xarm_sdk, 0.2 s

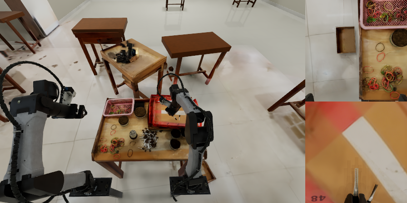R 413 -200 97, 14 12 -98, 72 -69 2, 9. L 282 317 304, 47 -1 -88, 0 -100 1, 93. Camera -81 -69 816, 65 -1 -76, -1 -100 0
right.set_servo_cartesian([413.1, -199.8, 96.9, 179.0, -10.6, 46.4])
right.set_gripper_position(82)
left.set_servo_cartesian([281.7, 317.3, 304.0, 179.6, -28.2, 0.0])
left.set_gripper_position(850)

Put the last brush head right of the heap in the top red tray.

right.set_servo_cartesian([408.5, -201.9, 78.8, 180.9, -7.1, 47.5])
right.set_gripper_position(48)
left.set_servo_cartesian([281.7, 317.3, 304.1, 179.6, -28.3, 0.0])
